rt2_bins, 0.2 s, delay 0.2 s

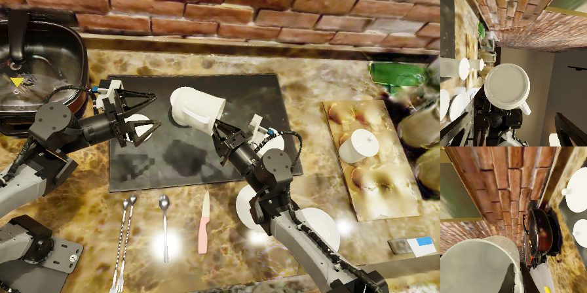R 353 -1 260, 58 81 -4, -4 -1 -100, 9. L 313 131 295, 63 -77 8, 4 14 99, 92. Camera 1 14 862, 45 -7 -89, 25 -95 20

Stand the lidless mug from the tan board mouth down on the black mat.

0 128 128 129 128 128 128 255 128 128 127 129 129 128 0
